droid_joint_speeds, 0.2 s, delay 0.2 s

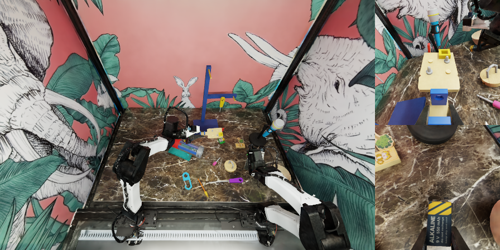R joints 11 64 26 -20 26 28, 264 -330 62, 54 -34 -77, -45 -89 8, 26. L joints -23 111 66 26 57 36, 388 -24 185, 12 -98 -17, -94 -6 -35, 20. Camera -106 52 886, 62 0 -78, 0 -100 0

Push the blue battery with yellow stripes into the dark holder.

[-0.14, 0.11, 0.33, -0.24, -0.45, -0.71, 1.00, 0.00, 0.00, 0.00, 0.00, 0.00, 0.00, 1.00]
